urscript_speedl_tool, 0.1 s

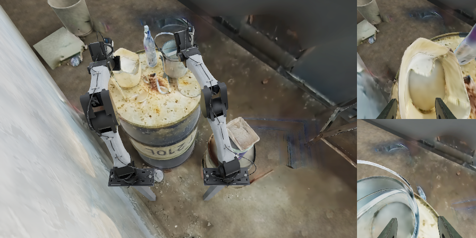R 50 782 828, 17 56 81, 98 0 -21, 50. L -338 782 742, -2 63 77, 100 3 0, 49. Camera 1842, -1 89 46, 100 1 0

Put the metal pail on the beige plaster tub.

speedl(in_tool([0.001, -0.002, 0.005, 0.00, 0.00, 0.00]), a=5) # right
rq_move(117) # right
speedl(in_tool([-0.017, -0.001, 0.037, 0.04, -0.03, -0.04]), a=5) # left
rq_move(117) # left
